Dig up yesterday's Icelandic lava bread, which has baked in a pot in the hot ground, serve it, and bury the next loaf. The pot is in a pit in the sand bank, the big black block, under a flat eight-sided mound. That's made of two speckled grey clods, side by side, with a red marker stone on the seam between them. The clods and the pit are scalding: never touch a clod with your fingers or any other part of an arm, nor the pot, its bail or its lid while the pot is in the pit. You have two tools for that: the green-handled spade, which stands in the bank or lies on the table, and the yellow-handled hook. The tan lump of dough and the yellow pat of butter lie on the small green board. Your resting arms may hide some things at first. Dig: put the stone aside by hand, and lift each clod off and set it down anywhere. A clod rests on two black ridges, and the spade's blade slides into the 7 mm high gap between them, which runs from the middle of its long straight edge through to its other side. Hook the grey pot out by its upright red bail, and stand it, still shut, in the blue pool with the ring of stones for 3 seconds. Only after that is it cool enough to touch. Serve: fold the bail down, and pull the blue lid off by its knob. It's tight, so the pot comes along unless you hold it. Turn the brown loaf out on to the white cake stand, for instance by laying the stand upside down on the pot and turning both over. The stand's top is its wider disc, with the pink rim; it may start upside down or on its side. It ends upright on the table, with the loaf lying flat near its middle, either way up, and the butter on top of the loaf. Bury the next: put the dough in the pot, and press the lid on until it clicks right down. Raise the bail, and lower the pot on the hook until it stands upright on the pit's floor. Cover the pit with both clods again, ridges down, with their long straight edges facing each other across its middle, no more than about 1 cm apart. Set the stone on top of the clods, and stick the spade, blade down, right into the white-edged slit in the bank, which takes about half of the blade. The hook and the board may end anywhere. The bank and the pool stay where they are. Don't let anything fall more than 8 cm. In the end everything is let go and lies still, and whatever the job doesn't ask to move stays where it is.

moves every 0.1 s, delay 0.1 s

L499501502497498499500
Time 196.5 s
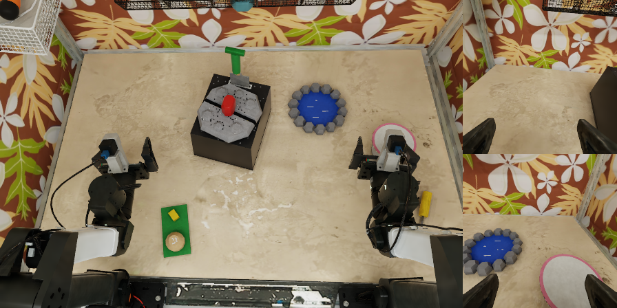C566 R579688346517516597599495484093 L424687347497512599600497503093

L497502503494497498500
L504494510491498497494
L510486516489499497494
L526482521485502498490
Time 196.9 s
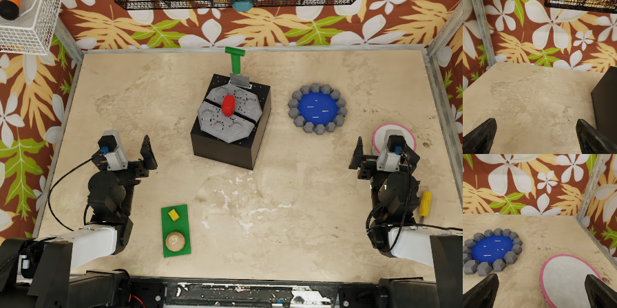C566 R579688346517516597599495484093 L425683350497516599600495504087

L536487523480503498493
L547491521477505500490
L552493518476505501494
L557496512475505503491
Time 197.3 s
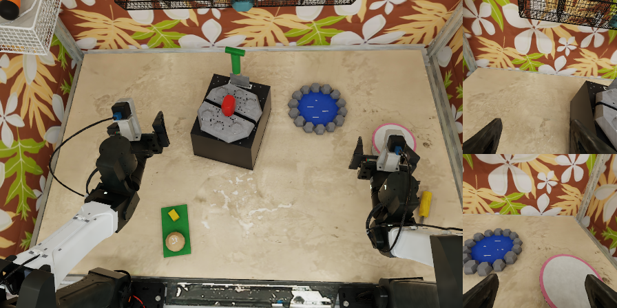C566 R579688346517516597599495484093 L442670358506526596600493495075

L559501509475506504494
L561505502475507506489
L561508497475508508492
L560507494478508509494
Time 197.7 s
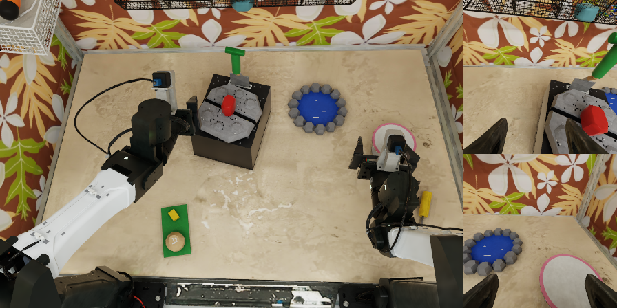C566 R579688346517516597599495484093 L466664361517543589599494484062

L558505493482509509500
L543507496488507507500
L531509500492505505500
L513511501495501504500
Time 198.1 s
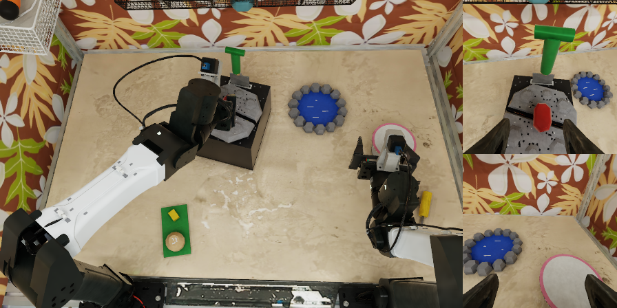C566 R579688346517516597599495484093 L485664359525554580596497472061

L504507501496499503500
L499503500498499502500
L498499501
L498498502
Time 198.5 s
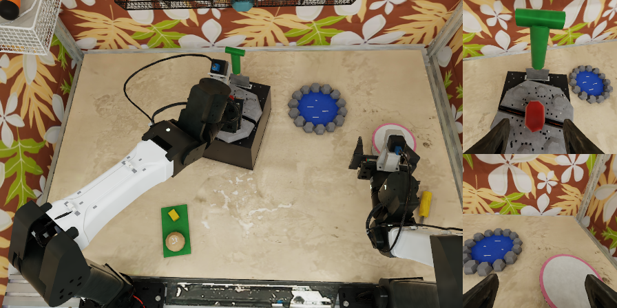C566 R579688346517516597599495484093 L486666359524557579596498472061

L498499502
L498499502
L499500502
L499502501
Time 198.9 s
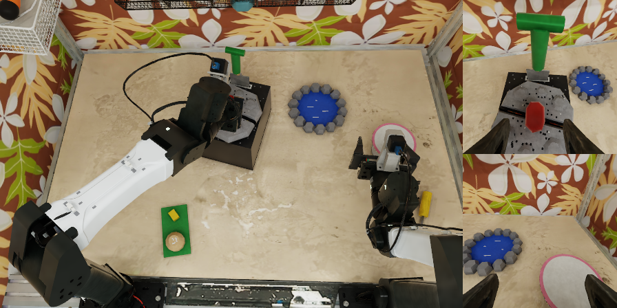C566 R579688346517516597599495484093 L486665360523557579596499472061

hold
hold
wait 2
L501509503498498499500
L501518507496497499500
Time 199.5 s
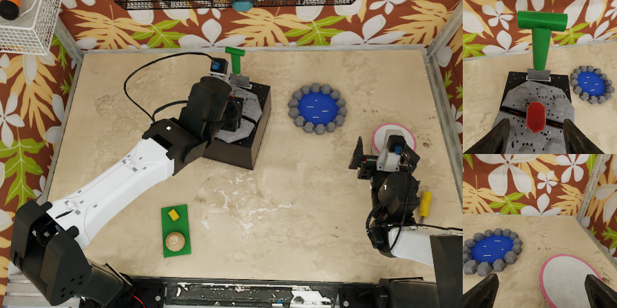C566 R579688346517516597599495484093 L486666360523557579596499473061

L502523509495497500500
L502523510495497501500
L501517510497498501500
L500514510498499502500
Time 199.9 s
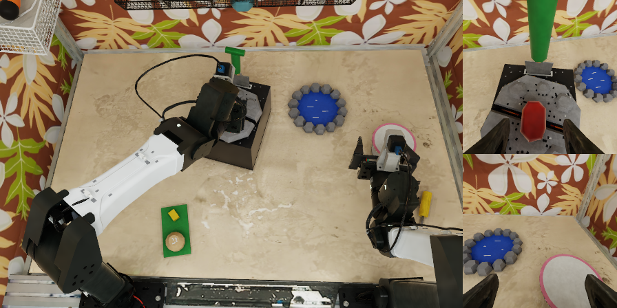C566 R579688346517516597599495484093 L487674362520563575597499475061

L498508507
L497503506
L497498504
L497496504
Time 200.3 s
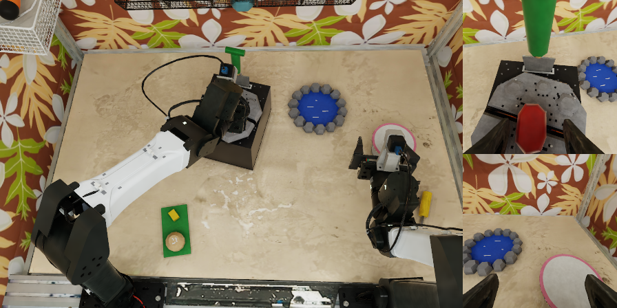C566 R579688346517516597599495484093 L488677363519564574597500475061

L497497504
L497497504
L498498503
L499498502
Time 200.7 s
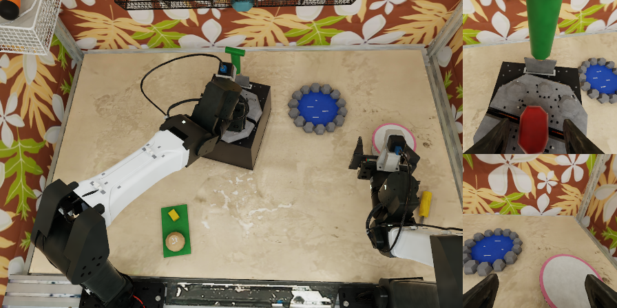C566 R579688346517516597599495484093 L487676364518564575597500476061

hold
hold
hold
L500500500500500500460
L500500500500500500460
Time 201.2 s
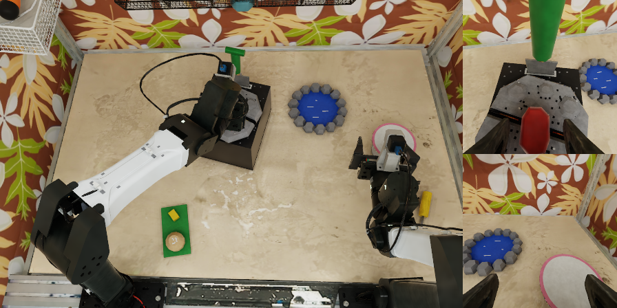C566 R579688346517516597599495484093 L487676364518564575597500476042

L500500500500500500460
L500500500500500500472
L500500500500500500472
L500500500500500500472
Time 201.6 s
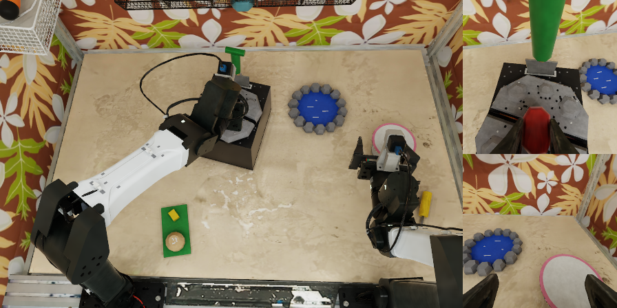C566 R579688346517516597599495484093 L487676364518564575597500476029

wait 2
R496500510497504502500
R491501520495507504500
R478492525494510504487 L500486500503502500490
R470488523492512503487 L500473500506503500490
R461482518493511502485 L501461498508505498490
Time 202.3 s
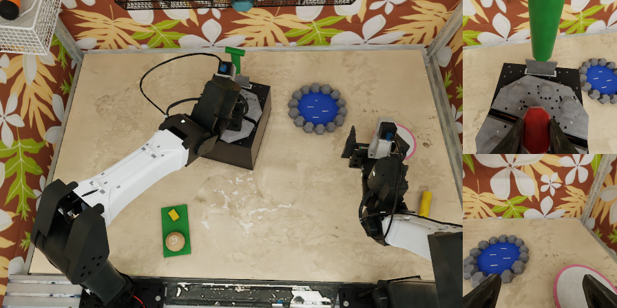C566 R569683354518518597598498482081 L487676364518563575597501475029

R459476515495511502492 L502451495509505496490
R457474514497511501490 L497452486506507497490
R455474515498510501494 L493457479503508498490
R453480515498509500492 L481475462498516502490
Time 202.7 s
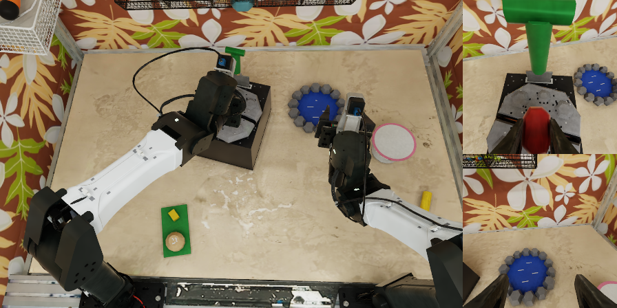C566 R550671362520518596598502479068 L486666363522559578596502471029

R452484514497509499494 L471493448493523505490
R450485512498508499493 L462510440492528507490
R448485511499508499495 L461520439492532507490
R446487507500508498495 L465528444495536504490
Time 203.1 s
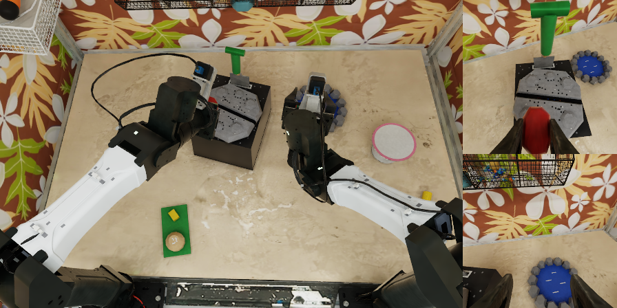C566 R532664368522517596597503477061 L474663352531563572590505457029

R445490505500507498500 L468532448497540502490
R443493502500507497500 L471535460504541497490
R443495501501507496500 L476535470510541494490
R442498502502505498500 L480542484514532492490
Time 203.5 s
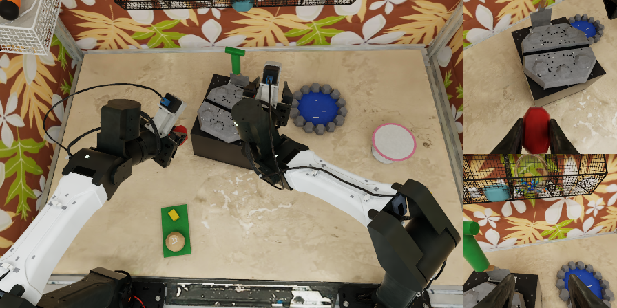C566 R507658371523515596597504476058 L453678340548568556573505432029

R441501503502502499500 L483544495518523492490
R459504507501501499500 L492549495516515493490
R475504509501502499500 L496552492513509494490
R493504507500503498500 L504542485507508495490
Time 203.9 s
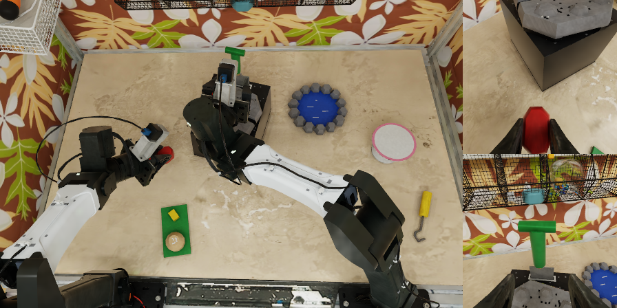C566 R489657373521512597597506478058 L444699336556563554565506425029

R501503504500503498500 L507532482503507496490
R504504502500503498500 L509518488501507497490
R504504501500503498500 L508515492500507498490
R504504501500503498500 L508515493497506498490
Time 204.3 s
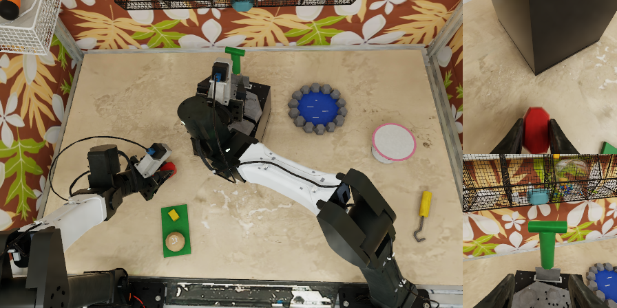C566 R488657374521512597597507478058 L443709333557563552563506423029

R503504501499502498500 L508516493495505496490
R503504502 L508508494497504496490
R502504502 L508501496499504496490
R501503501 L507500494499503496490
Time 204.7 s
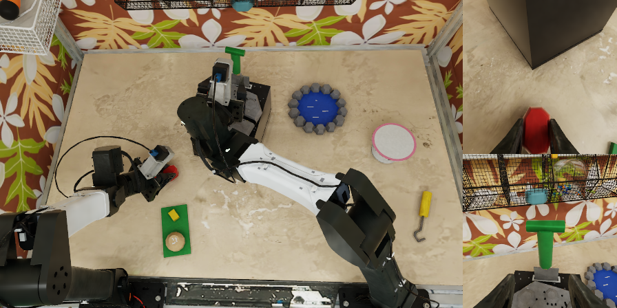C566 R489658374523512597597506477058 L444713333558565549562503422029

R501501501 L507500493498503496490
R501499501 L507500493498503496490
R501498501 L507500493498503496490
L506500493498503497490
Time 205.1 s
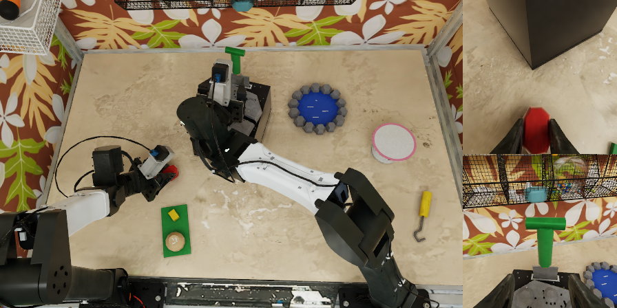C566 R489658374523512597597505476058 L444713333559565549562503421029

L505500494499502497490
L504500495
L503500496
L502501497
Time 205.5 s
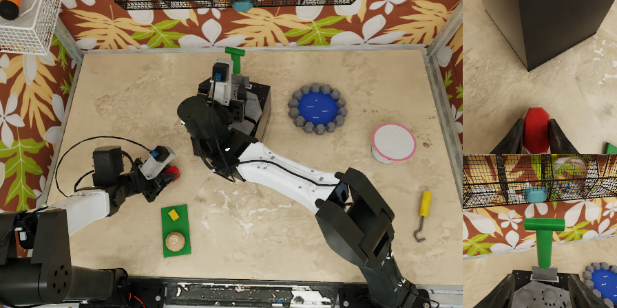C566 R489658374523512596597504476058 L445713332561564547560501420029

L501501497
hold
hold
hold
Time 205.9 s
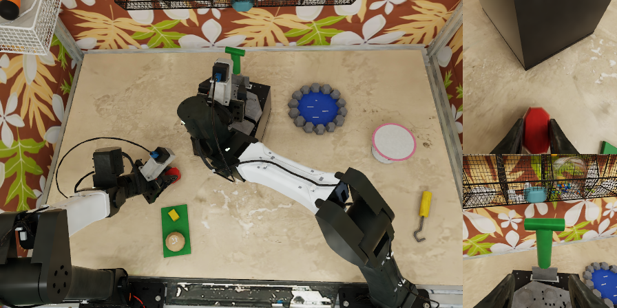C566 R489658374523512596597504476058 L445713331562564546560500420029

hold
R503500510501502498500 L499499500500500501528
R507501520500504496500 L499499501500500501528
R509502526501505495500 L499499500500500501524
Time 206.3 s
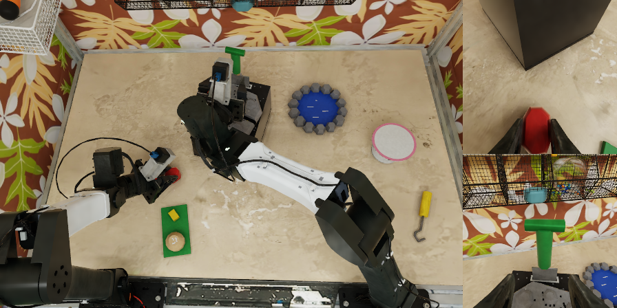C566 R489658376524512596597504475058 L445713331562564547560500420055

R510505526500505495500
R508507522500504497500 L496492499501496499500
R505505520501504500500 L493484497502493497500
R503503513 L489479493505491498500
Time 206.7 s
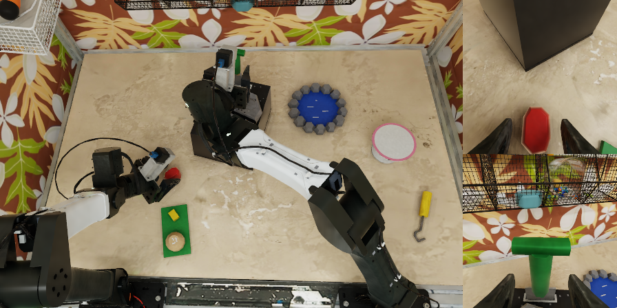C566 R493659384529510595595502470058 L445712331562563548560501420056

R502503506 L485478492506490499500
R501504501 L486485491501490500500
R499503500 L487491491495491501500
R499503500 L487494492491490501500
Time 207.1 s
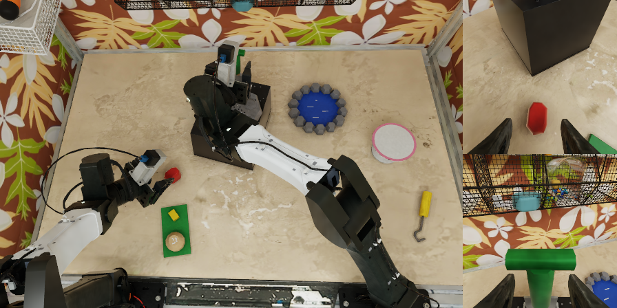C566 R494659386531510595595503469058 L443704329559557557566506425056

R499503500 L486493492489488502500
R499504500 L482485490484482504500
R499503500 L477479487479477506500
R499502500 L475472485478474508500
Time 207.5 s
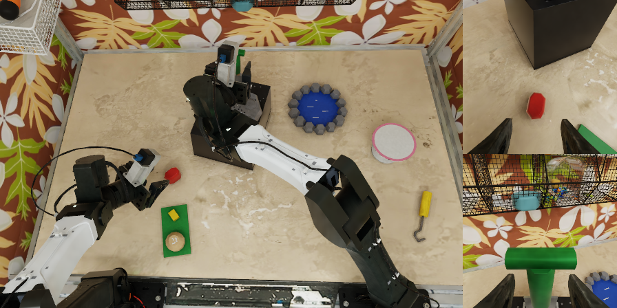C566 R494660386531510594595502468058 L439697326550565558575501434056

L474471482478472508500
L477475483482476507500
L479477487487480506500
L485477492493487505500
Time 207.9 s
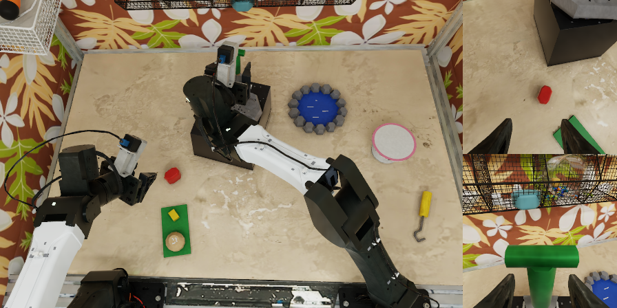C566 R494660386531510594595502468058 L434685323534574558587499451056

L492474497499492504500
L495480500501496503500
L496487501501497502500
L495495502500497502500
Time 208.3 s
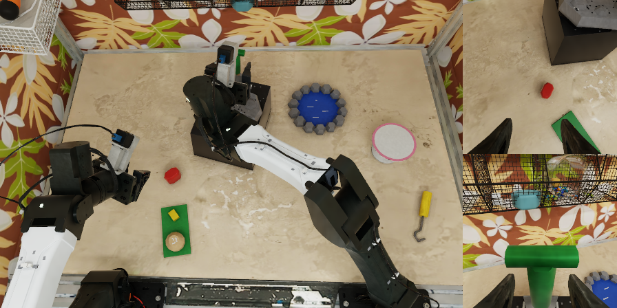C566 R494660386531510594595502468058 L433679322530575559589500454056

L495496503500497502500
L495495504500497502500
L495495505501497502500
L496495505
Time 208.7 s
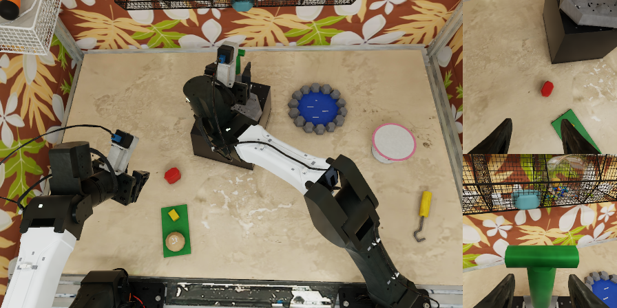C566 R494660386531510594595502468058 L432679321529576559590501456056

L498498504
L499499503
hold
L500499501
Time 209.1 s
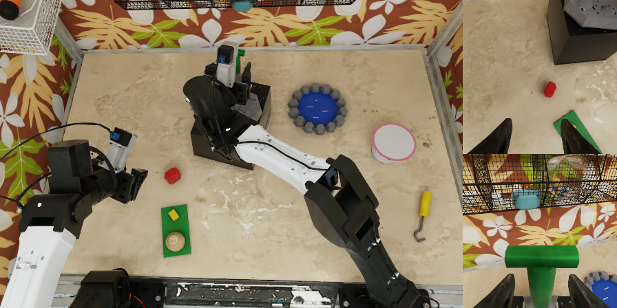C566 R494660386531510594595502468058 L432679322527576559590501457056

hold
hold
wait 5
R500500500500500500460
R500499500501500500460
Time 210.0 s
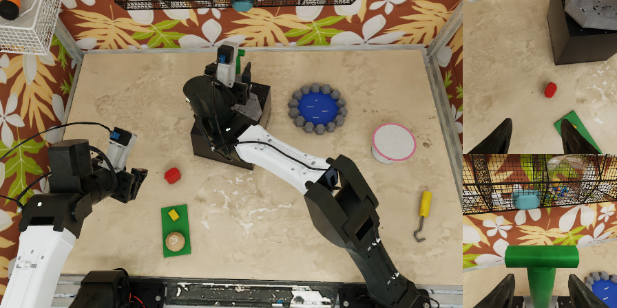C566 R494660386531510594595502468040 L432679322527576559590502457056

R501500500501500500461
R500500500500500500481
R500500499500500500481
R500500499500500500481
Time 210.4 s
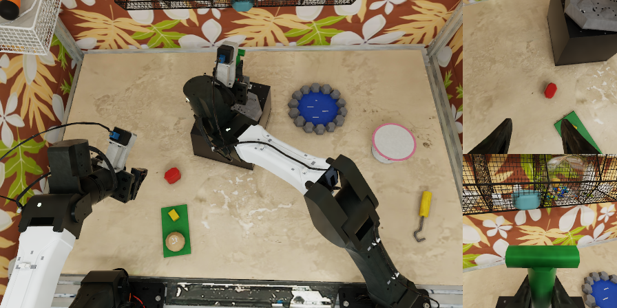C566 R494660386531510594595502468020 L432678322527576560590502457056

R501501501500500501490
R502503502500501502490
R502500502
R501497502
R501489502
R501482502502501503490
R501484502502501503490
R502489501502501503490
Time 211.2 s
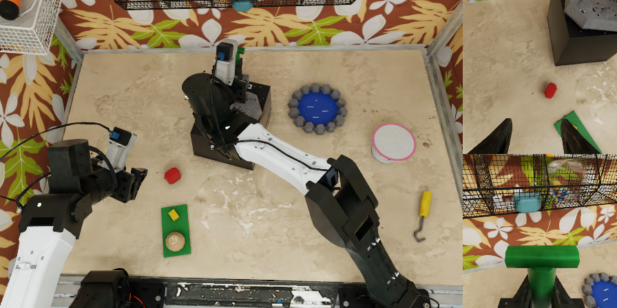C566 R493657387531510594595502468020 L432678322527576560590502457056

R502491501
R502492501
R502492501
R502492501
R502492501
R502492501
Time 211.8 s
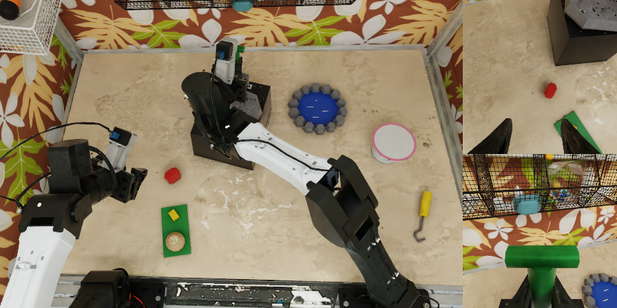C566 R493657387531510594595502468020 L432678322527576560590502457056

R502493501
R502494501
R502495501
R501495501
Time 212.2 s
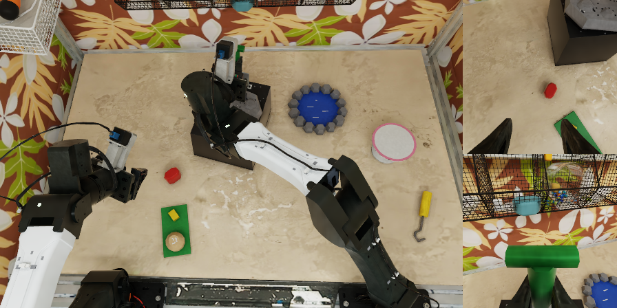C566 R493657387532510594595503468020 L432679322527576560590502457056

R501495501
R501495501
R501495501
R501495501
R501495501
R501495501
R501495501
R501495501
R501496501
R501493500499500500490
R502490499498500498490
R502484499498499498490
R501484498497499497490
R501481497497499497490
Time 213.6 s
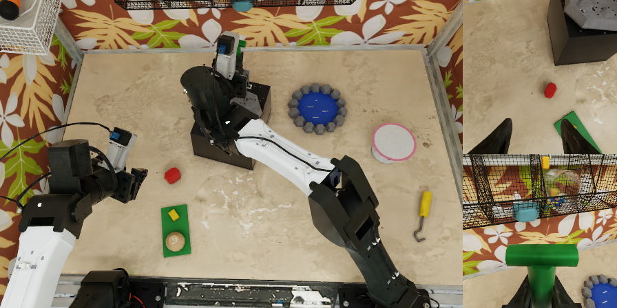C566 R494653387533510594594504467020 L432679322527576560590502457056

R501479496497499497490
R500482495496498496490
R501488494494498493490
R500488494494498493490
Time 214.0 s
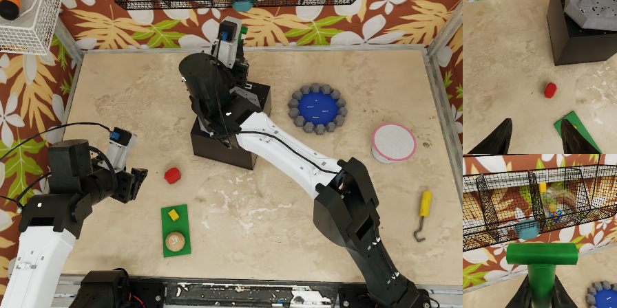C566 R495642388533507594593512466020 L432679322527576560590502457056

R497488493495498493490
R496496493494497492490
R495508493493497491490
R494519494491497488490
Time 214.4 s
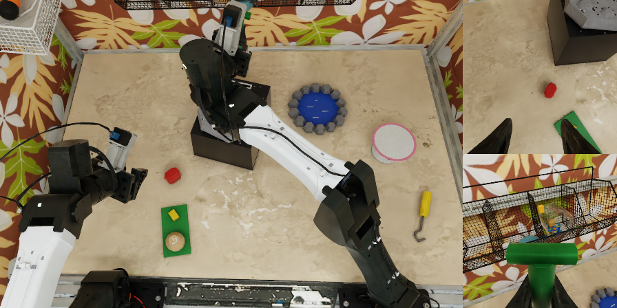C566 R495634388533505594593517467020 L432679322527576560590502457056

R494520494491497488490
R495519494491497488490
R494519494491497489490
R495518494491497489490
R496514495493498491490
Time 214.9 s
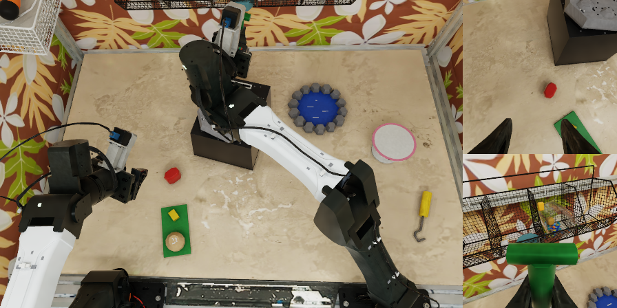C566 R496636388533507594593511466020 L432679322527576560590502457056

R497509496495498494490
R497503496497498497490
R497499497
R497497498
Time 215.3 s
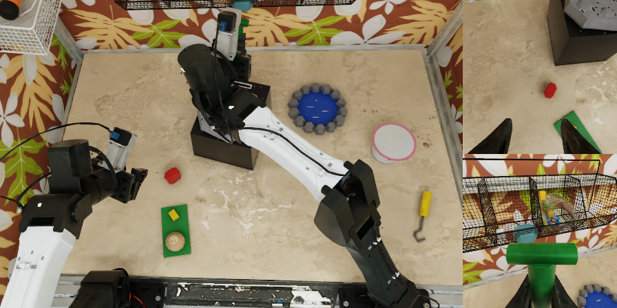C566 R495639387532510594594504467020 L432679322527576560590502457056

R499497499
R499498500
R500498501
hold
hold
R500498501
R500498501
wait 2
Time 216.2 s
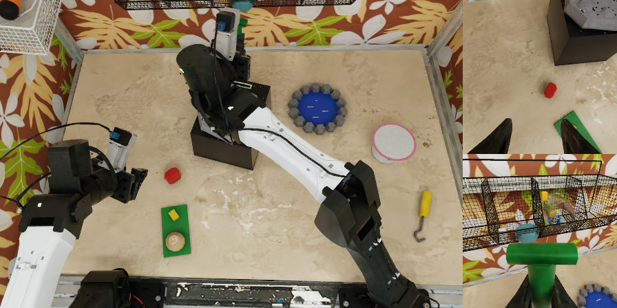C566 R495638387532510594595504468020 L432679322527576560590502457056

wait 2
R500502501
R500502500
R498497499498499497490
R496492498495497494490
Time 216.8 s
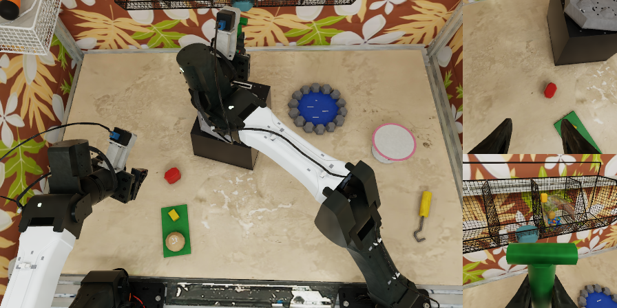C566 R495638387532510594595504468020 L432679322527576560590502457056

R494483486490493488490
R491485476484489481490
R487499461478483473490
R486506450474479469490
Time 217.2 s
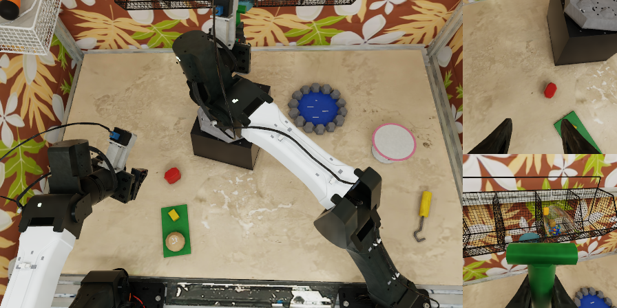C566 R493628383527513596596498473020 L432679322527576560590502457056

R490515445473477467490
R494516445475476468490
R500523447476476469490
R502532448476476469490
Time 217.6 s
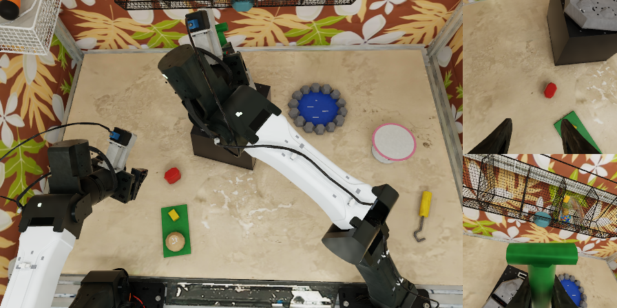C566 R488628365508532594595468503020 L432679322527576560590502457056

R504542450476476468490
R504548451475476468490
R507553452475475468490
R510553453475475469490
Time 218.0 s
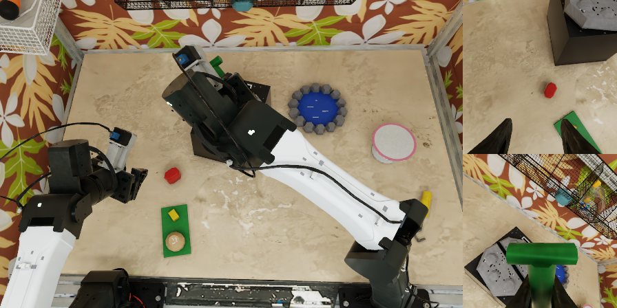C566 R488636353499549587582451529020 L432679322527576560590502457056

R514554453475475469490
R515553453476474471490
R516555454475474472490
R517557454474473473490
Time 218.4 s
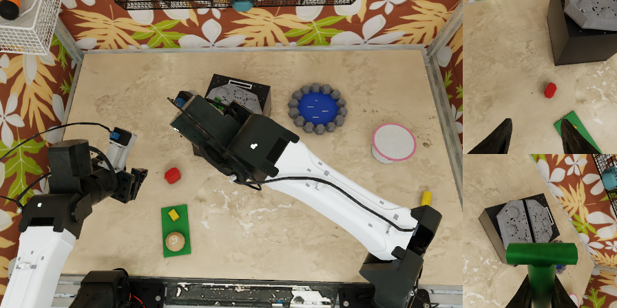C566 R490652338495572570554443562020 L432679322527576560590502457056

R514557458474472476490
R513559460474472478490
R511561463473471480490
R510563465472470482490
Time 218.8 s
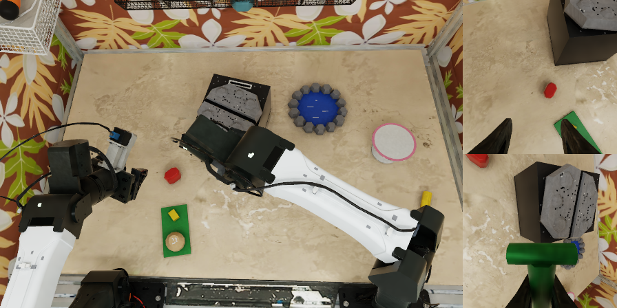C566 R492667329495585552529452583020 L432679322527576560590502457056

R508569470471469485490
R507577475471469487490
R505586487475475491490
R503592494479481493490
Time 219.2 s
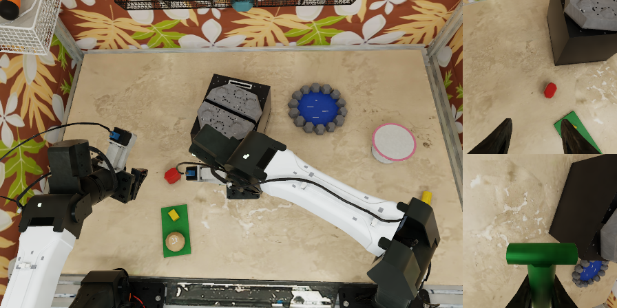C566 R492687321494597526498474597020 L432679322527576560590502457056

R509584493483488492490
R516573490486493491490
R517554488489496491490
R516542489491498491490
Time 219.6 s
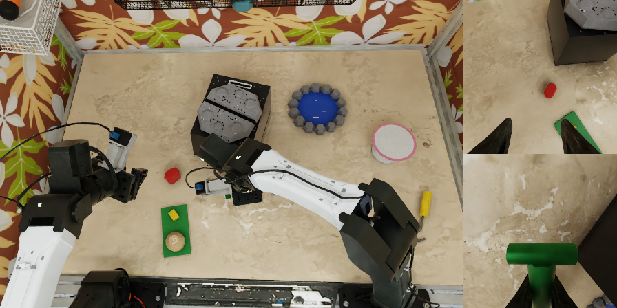C566 R494708320498599514489486598020 L432679322527576560590502457056

R513535491491499491490
R514535491491499490490
R516530490491499490490
R515522490492499492490
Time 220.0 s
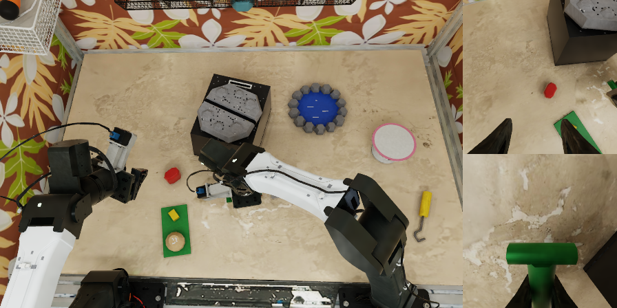C566 R494715320501599511488489599020 L432679322527576560590502457056

R514514491493499494490
R513512492494499494490
R514512491494499494490
R514512491494499494490
R513512491494499494490
